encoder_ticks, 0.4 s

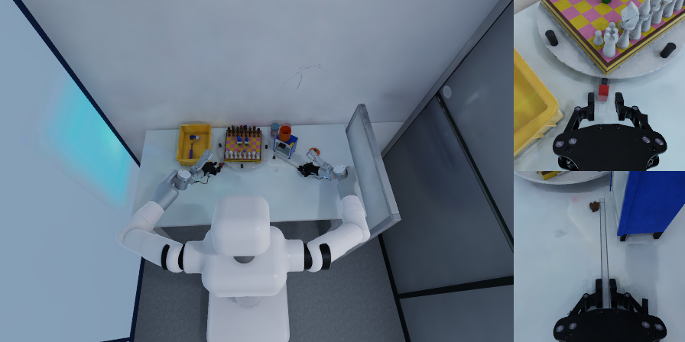R joints 41 47 -48 -54 33 3 53, 553 -288 23, 46 66 -59, 82 -57 1, 10. L joints -37 51 54 -90 -52 24 -11, 546 171 59, 64 -52 -57, -63 -78 0, 27. Camera -175 -29 1339, 47 -1 -88, 0 -100 1
2515,2580,1504,1435,2428,2083,2651,10,1628,2630,2661,1026,1456,2321,1928,27

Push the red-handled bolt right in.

2504,2593,1498,1403,2429,2083,2660,0,1628,2630,2661,1026,1456,2321,1928,28
